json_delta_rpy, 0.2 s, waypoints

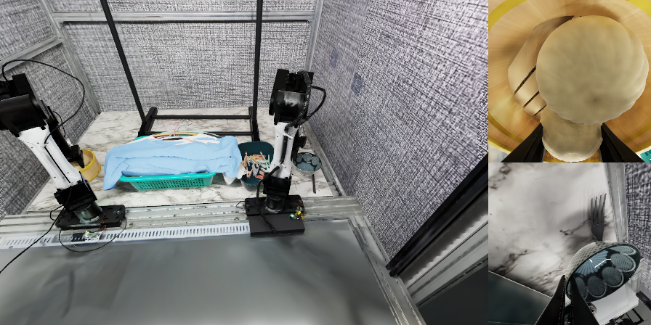R 210 -420 55, -12 -19 -97, -49 -84 23, 6. L 208 446 46, -2 -1 -100, 42 -91 0, 58. Camera -496 -160 669, 75 -6 -66, -8 -100 0

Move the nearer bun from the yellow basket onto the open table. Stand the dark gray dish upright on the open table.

{"right": {"position": {"x": 0.0, "y": 0.0, "z": 30.0}, "rotation": {"roll": 0.5, "pitch": -0.3, "yaw": 0.0}, "grip": 0.00}, "left": {"position": {"x": 0.1, "y": 0.1, "z": 30.1}, "rotation": {"roll": -0.2, "pitch": -0.2, "yaw": -0.3}, "grip": 0.48}}
